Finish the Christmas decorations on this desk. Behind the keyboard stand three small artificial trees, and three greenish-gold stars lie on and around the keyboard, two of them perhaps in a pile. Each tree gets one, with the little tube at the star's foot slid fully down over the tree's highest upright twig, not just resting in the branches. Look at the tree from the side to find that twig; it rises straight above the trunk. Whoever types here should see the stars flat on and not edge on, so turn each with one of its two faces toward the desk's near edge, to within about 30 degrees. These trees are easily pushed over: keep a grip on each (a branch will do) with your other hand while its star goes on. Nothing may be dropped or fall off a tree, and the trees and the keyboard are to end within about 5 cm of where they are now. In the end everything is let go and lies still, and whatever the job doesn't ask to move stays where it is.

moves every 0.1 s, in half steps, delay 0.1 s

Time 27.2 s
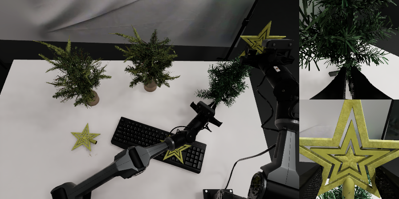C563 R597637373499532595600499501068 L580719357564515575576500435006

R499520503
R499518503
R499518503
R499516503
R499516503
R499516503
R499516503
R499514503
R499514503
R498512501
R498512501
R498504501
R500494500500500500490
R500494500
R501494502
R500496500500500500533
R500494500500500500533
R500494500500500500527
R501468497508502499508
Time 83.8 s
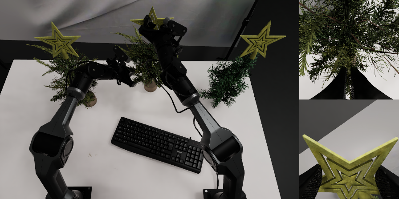C563 R507629395476503597578560517070 L484681377556566550566501425005

R507528506488502496490
R507528508486502497490
R508528510486504497490
R509532511486504497490
R510532509488504496490
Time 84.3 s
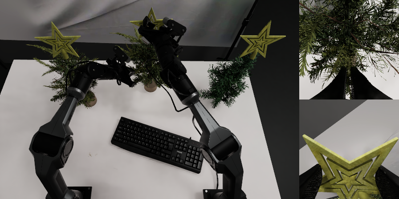C563 R506631395476508597578560515070 L484681377556566550566500425005

R509530507490504497490
R509528507490504497490
R509526505491504499490
R507526506490504497490
R507526506491504499490
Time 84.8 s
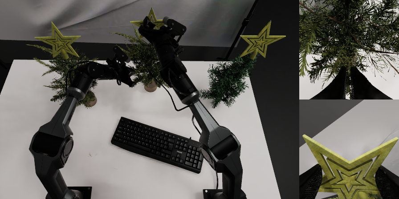C563 R506632395476509597579560514069 L484681377556566550566500425005

R507524506493502499490
R507522506495502498490
R506522504495502498490
R504520505495502498490
R504518505
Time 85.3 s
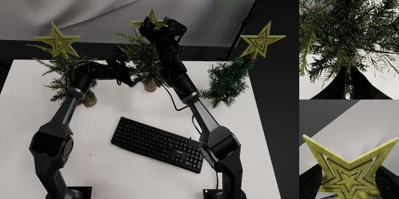C563 R507633395476511597578561513069 L484681377556566550566500425005

R503516503
R503516503
R501512502
R501486497
R502466495507498501490
R502466495509498501490
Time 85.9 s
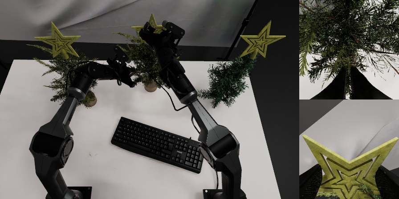C563 R507640396478517596580560508069 L484681377556566550565501424005

R502468495507500501490
R502470495507500501490
R502472495507500501490
R501482497
R501486497
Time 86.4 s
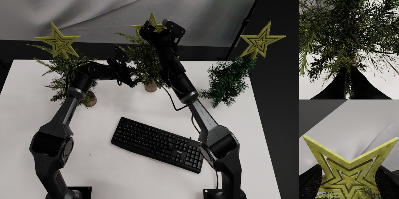C563 R507638396478515596580560509069 L484681377556566549566500425005

R501488497
R499492498
R499494498
hold
hold
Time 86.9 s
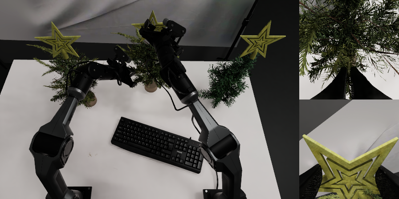C563 R507636396478514597580560510069 L484681377556566549566500425005

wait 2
R499492498503498501490
R500484496
R502472495507498501490
R506466493509498501490
R505458491511498500490
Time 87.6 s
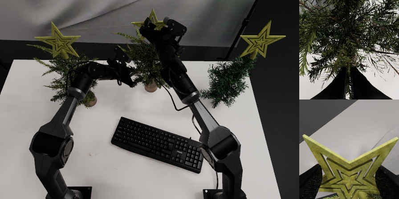C563 R507633395477511597579560512069 L484681377556566549566500425005

R507454491513498499490
R507454491513498499490
R508456493513500499490
R505472496508500499490
R502486499
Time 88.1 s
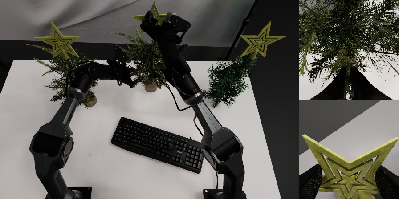C563 R509623394476503597579559518069 L484681377556566549566500425005

hold
R494506502
R494510502
R494510502
R494510502
R494510502
R494510502
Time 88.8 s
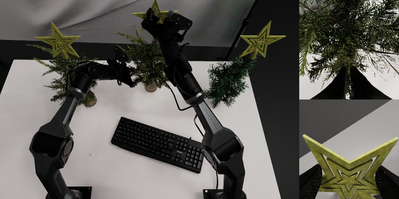C563 R509621393476501597579558519069 L484681377556566549566500425005

R496508502
R496508502
R497508503
R497508503
R497508503
R499506503
hold
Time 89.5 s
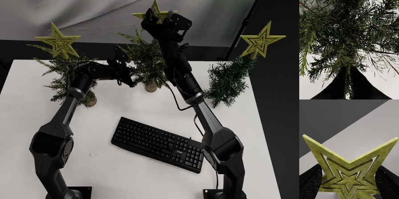C563 R509622393476501597579559519069 L484681377556566549566500425005

hold
hold
R504504498
R508506494
R508508494
R512498493
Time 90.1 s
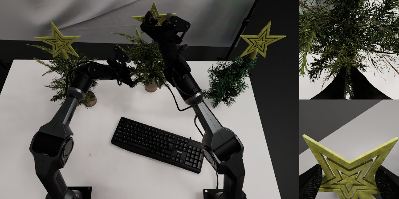C563 R508625394475503597579558518069 L484681377556566549566500425005

R512498493
R511504495
R510510498
R509516501
R508524503496502502490
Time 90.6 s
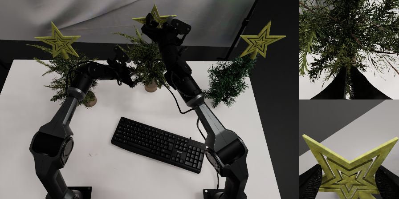C563 R509625393474501597579558520069 L484681377556566549566500425005

R509534505494504500490
R507532506493504499490
R506536510486506497490
R505542513481506497490
R507546517479506496490
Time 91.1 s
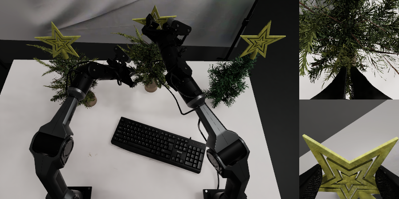C563 R509626392474500596578558521069 L484681377556566549566500425005

R505552517477506496490
R504556520476508495490
R505562522475508493490
R506562519475508493490
R504562516479506491490
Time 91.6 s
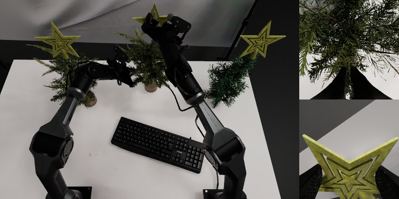C563 R508626394474506596578560517069 L484681377556566550566500425005

R506560515482506492490
R506560515482506494490
R506560515483508496490
R506560515483508496490
R505558513483506496490
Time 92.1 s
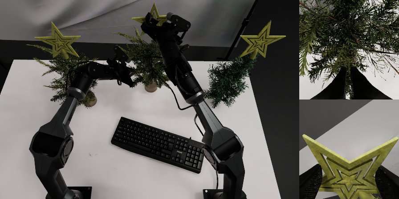C563 R508626394474508596579560516069 L484681377556566550566500425005

R505554511484506493490
R505554511486506493490
R504546509491506493490
R505536507493504494490
R503520503500504496490
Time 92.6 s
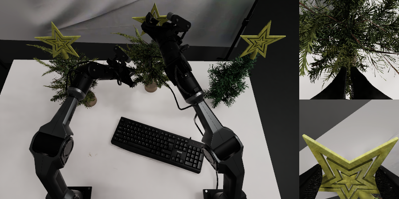C563 R508626394475508596578560516069 L484681377556566550566500425005

R504506498507504495490
R504492494511504495490
R505478491514504497490
R506480493512502497490
R507482495508500499490
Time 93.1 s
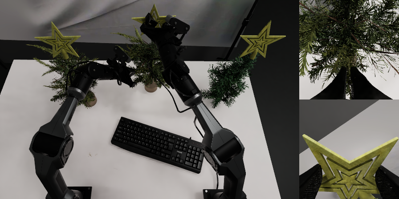C563 R508626393477504597579559517069 L484681377556566550566500425005

R507482495506500500490
R507482495
R507482495
R507482495
R507484495
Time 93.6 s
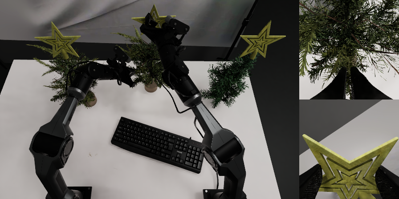C563 R508626393477502597579558517069 L484681377556566550566500425005

R507484495
R507484497
R506486498
R500486496
R495486493
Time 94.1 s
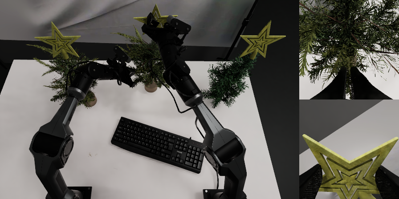C563 R510626394478502598580557517069 L484681377556566550566500425005

R493486492
R493488494
R495488493
R495488493
R496490495
R497494497
R497496499
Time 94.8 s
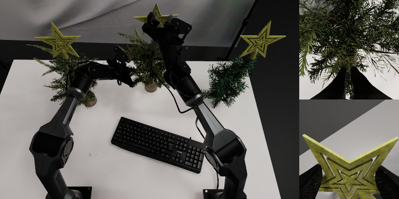C563 R510625393478502598580558517069 L484681377556566550566500425005

R497496499
R497496499
hold
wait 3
R500500504
R501498508499500498490
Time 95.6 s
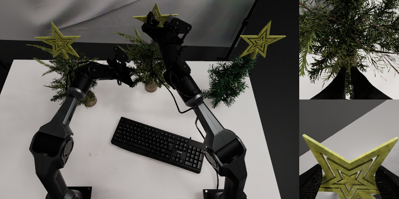C563 R510624393478501597580558518069 L484681377556566550566500425005

R499502509
R497512510
R500526511
R503532512493502499490
R503534512493502499490
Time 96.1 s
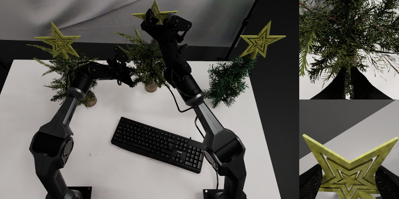C563 R509621393476499597580557520069 L484681377556566550566500425005

R503538512491502499490
R503538512491502499490
R503538512491502499490
R503540514491502499490
R503542514489502500490
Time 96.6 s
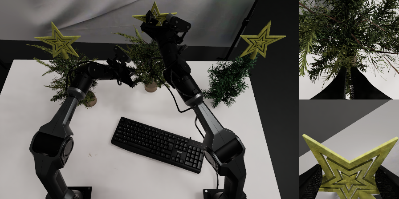C563 R509623393476501597580557519069 L484681377556566550566500425005

R502546516488502498490
R502550516487502499490
R503554518486502497490
R508554519486502497490
R508556519486504497490
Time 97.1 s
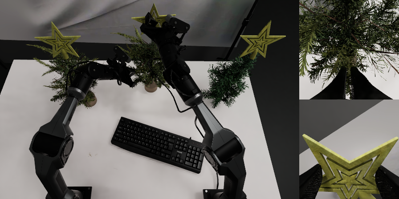C563 R508626393475503597580557519069 L484681377556566550566500425005

R506560519484504498490
R506564519484504498490
R507570521483504496490
R507568521483504496490
R506566519483504496490
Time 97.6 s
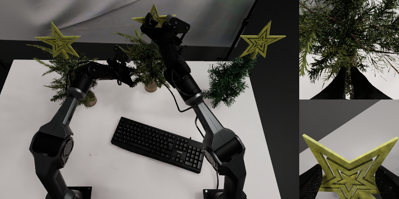C563 R508627394475504597580558518069 L484681377556566550566500425005

R502556516486504497490
R503542512488502498490
R502536510491502499490
R501534508493502499490
R501530508494502500490
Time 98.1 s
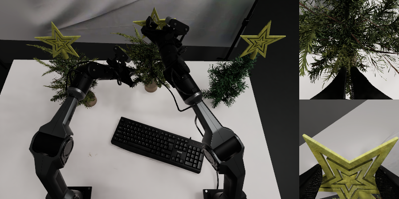C563 R509632395476509597580558515069 L484681377556566550566500425005

R502522506
R500518506
R500516506
R502514504
R502514504
R502514504
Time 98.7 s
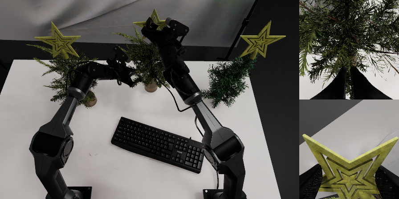C563 R509633395476509597580559514069 L484681377556566550566500425005

R502512504
R502512504
R502512504
R502510504
R502510504
R501510502
R501508502
R503508501
R503508501
R501508502
R501508502
R501506502
R500502500
R500498500
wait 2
